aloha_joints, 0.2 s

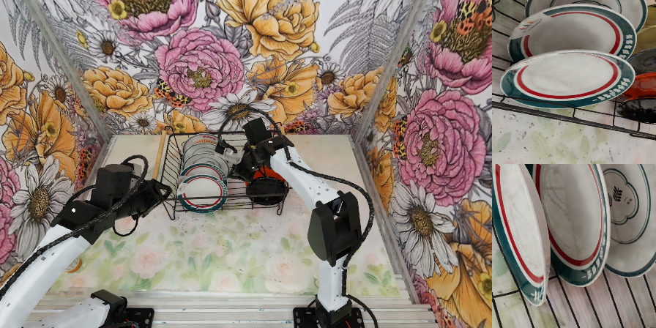R joints 27 111 104 -51 -22 -41, 403 -26 193, 26 56 -79, 95 -30 10, 35. L joints -21 59 60 -42 7 -51, 283 174 239, 64 -38 -66, 20 -75 63, 50. Camera -128 -66 882, 63 0 -77, 0 -100 0
[-0.371, 1.035, 1.043, -0.731, 0.114, -0.889, 0.53, 0.479, 1.930, 1.819, -0.898, -0.391, -0.711, 0.38]

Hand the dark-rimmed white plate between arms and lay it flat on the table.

[-0.249, 0.908, 0.895, -0.451, 0.446, -0.442, 0.53, 0.478, 1.925, 1.791, -0.843, -0.456, -0.690, 0.39]
